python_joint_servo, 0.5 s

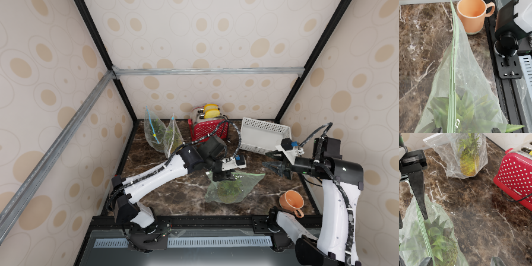R joints -16 55 82 -88 -58 -59, 172 -211 362, 46 75 -46, 85 -52 1, 45. L joints -58 88 86 -46 27 26, 147 -81 276, -8 -74 -66, -99 10 1, 36. Camera -126 65 886, 64 -1 -77, -1 -100 0
right.servo_j([-0.275, 0.961, 1.424, -1.539, -1.006, -1.025])
right.gripper.move(0.045)
left.servo_j([-1.011, 1.530, 1.495, -0.802, 0.476, 0.461])
left.gripper.move(0.036)

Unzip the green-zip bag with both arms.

left.servo_j([-1.012, 1.535, 1.474, -0.764, 0.439, 0.438])
left.gripper.move(0.035)
